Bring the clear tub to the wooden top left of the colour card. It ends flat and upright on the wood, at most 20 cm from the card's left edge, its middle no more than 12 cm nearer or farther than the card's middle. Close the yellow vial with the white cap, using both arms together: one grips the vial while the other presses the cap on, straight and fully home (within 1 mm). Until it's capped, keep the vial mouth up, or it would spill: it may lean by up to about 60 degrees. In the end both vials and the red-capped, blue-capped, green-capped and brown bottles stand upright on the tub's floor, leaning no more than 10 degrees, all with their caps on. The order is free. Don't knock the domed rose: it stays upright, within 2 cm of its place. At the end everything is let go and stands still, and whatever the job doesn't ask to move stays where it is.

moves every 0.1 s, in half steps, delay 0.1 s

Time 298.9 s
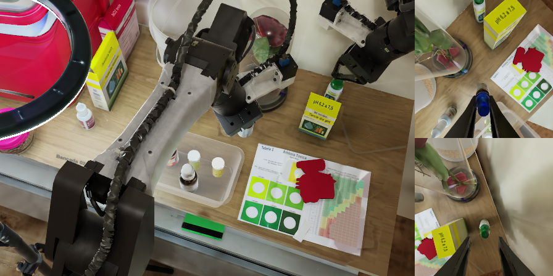C562 R561670373467590527563500578046 L518672350538590521544502410022

L444408483513432495490
L413436466498418496490
L391454451488408499490
L384450444490410499490
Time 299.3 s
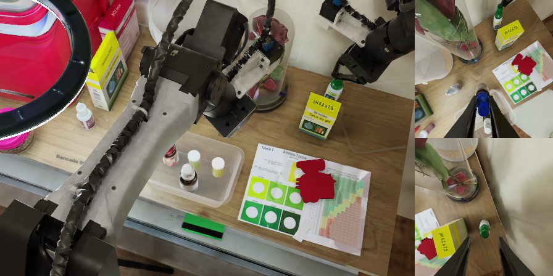C562 R561670373467590527563500578046 L511659344531589534568505427022

L379436448496410500490
L389446453502418498490
L402460461504422498490
L415502468502430498490
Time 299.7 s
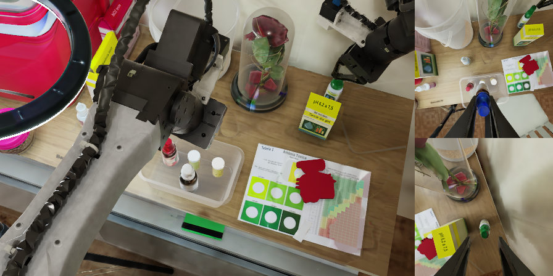C562 R561670373467590527563500578046 L496651335518589541591501458022

L424532479498432498490
L435550487496444498490
L446546494498452498490
L460526499504466500490
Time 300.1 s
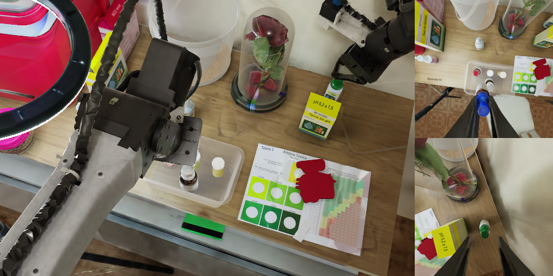C562 R561670373467590527563500578046 L487658329508592539599499483022

L470510503506476501490
L477492507508484501490
L479484508510488501490
L481484508508490503490
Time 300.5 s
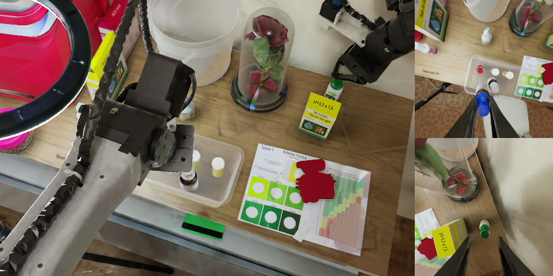C562 R561670373467590527563500578046 L484663328505592538600498492022

L481486506508490503490
L481486504507492505490
L481486504507492505490
L483488504506492503490
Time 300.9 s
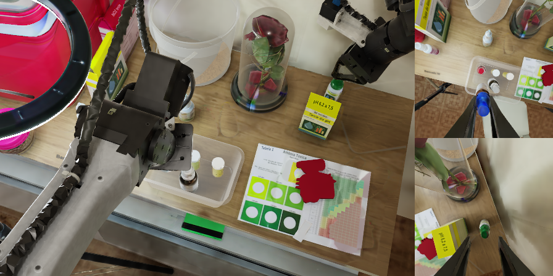C562 R561670373467590527563500578046 L484662328504592539600498493022

L490492503504494502490
L494500501
hold
hold
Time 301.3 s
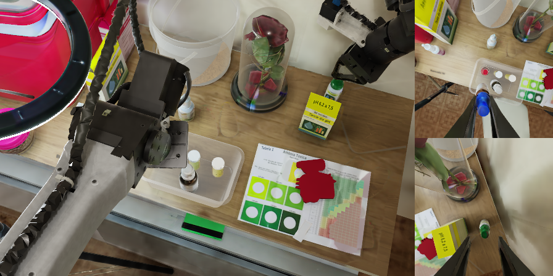C562 R561670373467590527563500578046 L482660329502591542600500496022

hold
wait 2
R499512506502500502500 L505510509502502498490
R496522514506500503500 L508522517506502497490
R499546512 L510552519506502497490
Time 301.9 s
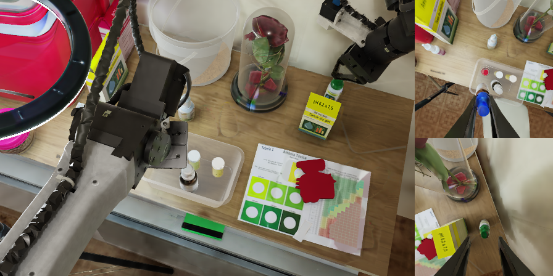C562 R561670374466590528563500578046 L482661329502591542600500497022

R500570504 L510576519506502497490
R503570494496500500500 L508586515502502498490
R505558494494500499500 L509588513
R502536498 L507572511498502500490
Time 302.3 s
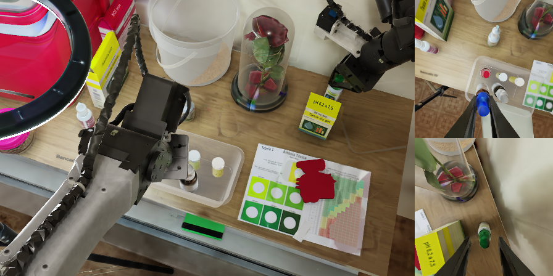C562 R561677373466590528563500578046 L482671329502590544600499497022

R502524496 L504558504496502502490
R503520494 L505536507
R503520492 L506524505
R503520492 L504522502
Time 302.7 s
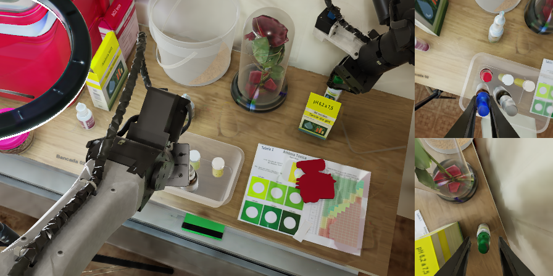C562 R561679374466590528563499578046 L482677330502590544600499497022

R503520492 L502522500494502501490
R503516494 L502524498494502501490
R502510498 L502524498494502501490
R500506498 L502520498494502501490
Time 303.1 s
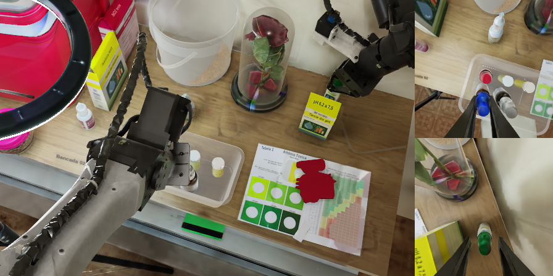C562 R561681373467590527563500578046 L482678330502590543600499497022

R498504498 L502510498
hold
hold
hold
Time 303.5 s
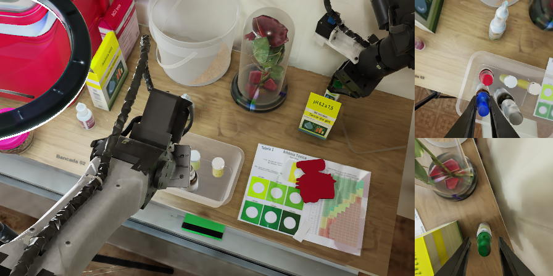C562 R562681373467590527563500577046 L482680330502591542600500497022

hold
R498500500500500500467 L502498500500500500514
R498500500500500500467 L502498500500500500511
R498500500500500500482 L502498500500500500507
R500500500500500500492
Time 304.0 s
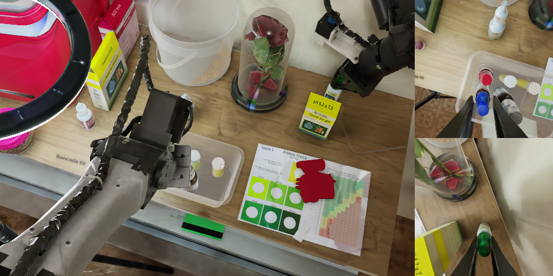C562 R561681373466590527563500577022 L482680330502591542600500496033

R500500500500500500492
R500500500500500500492
R503490492496500500490 L497488494496500502500
R504480484492500497490 L493476487494500503500
R502440482494502497490 L494450485496502502500
R498402482498504498490 L494430485
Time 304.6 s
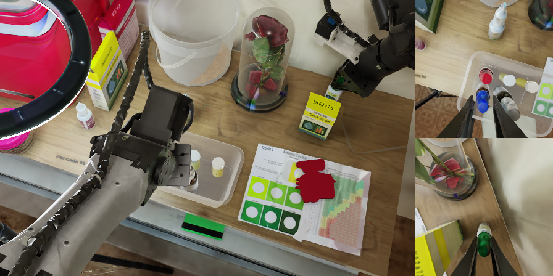C562 R562681372467591525563502577022 L482679329501592540600500496032

R487362486510508499490 L491424471506508499500
R482332484520512500490 L487422458512514497500
R464332464520512500490 L471430420514522498508
R452342448520514502490 L456442390514526498508
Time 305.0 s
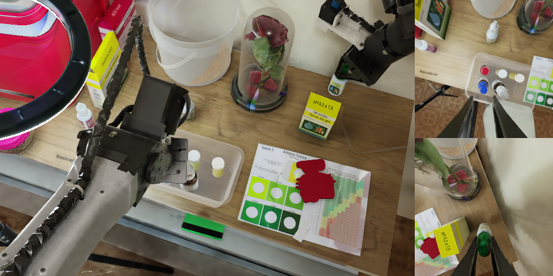C562 R560668371468591527565500576022 L482668326504590543600500492034

R432384426510512501490 L445452379512526499509
R422422409502512500490 L447454385514524498505
R407454397498508500490 L460464409514520498505
R400474390496506500490 L469478422512516497500
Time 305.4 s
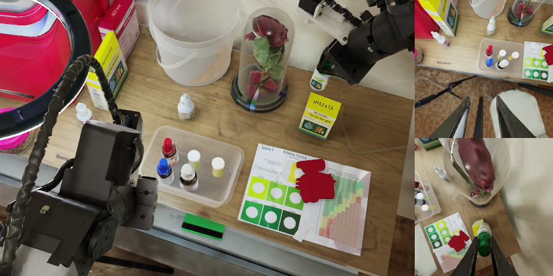C562 R546654360467589531565497576022 L473658309510585551598500482045

R394482391498504502490 L480490445508512499500
R389484399500502504490 L484498462506506499500
R390484407503500506490 L493502477
R389486415505498509490 L496506485
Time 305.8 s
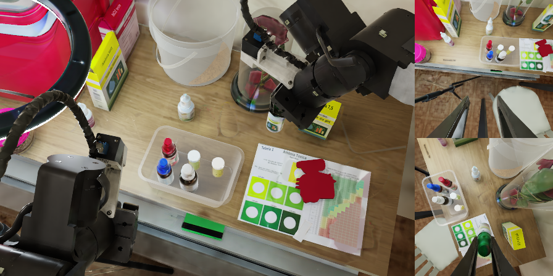C562 R525656341466591524560501580022 L469654301513582556597500478046

R404498427505498507490 L497508490
R415510436506498505490 L497508492
R437522453504500500490 L497508492
R452526462504500498490 L497506494
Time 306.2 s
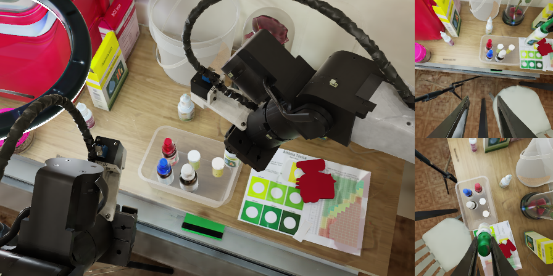C562 R509657326462590521553502585022 L469655301513582555597500477046

R468516476 L498504496
R479504488504502500490
R488494499506504503490
R493492505506506503490
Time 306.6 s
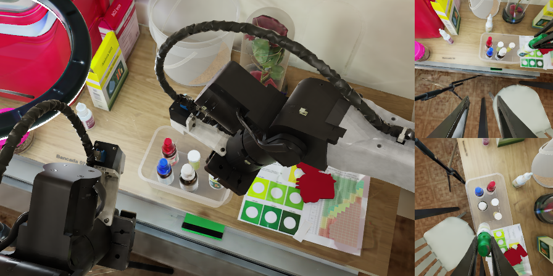C562 R504661320464591519551502586022 L469655300513582555597500477046

R495490507506506503490 L500498502
R497490506506504501490
R497490506506504501490 L500498502
R497490506506504501490 L502498504
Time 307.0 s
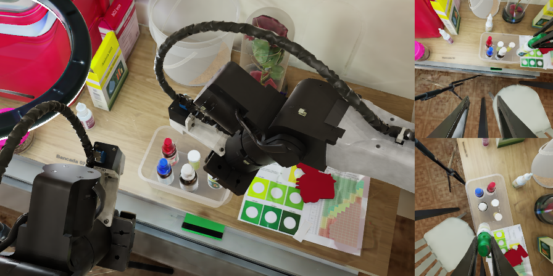C562 R504661320463591520551502586022 L469656300514582555597500477046

R498490504 L502498504
R498492504
R498492504
R498492502
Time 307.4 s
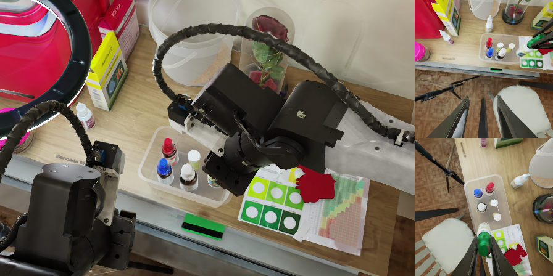C562 R504661321464591522552500585022 L469655300514582556597500477046

R498492502
R498492502
R498492500
R498494500
R498494500
R498494500
R498494500
R498494500
R498494500
R500494500
R500496500
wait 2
R500496500
hold
R493508505502500504490
R485518510503500508490
